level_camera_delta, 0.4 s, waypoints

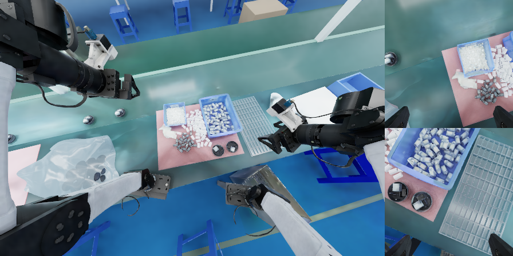R 269 386 141, -31 87 39, 80 1 60, 90. L -236 264 242, 6 90 43, 99 -1 -11, 95. Camera 572, -4 92 39, 100 5 0

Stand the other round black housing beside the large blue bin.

R504498501500501499501 L500500500
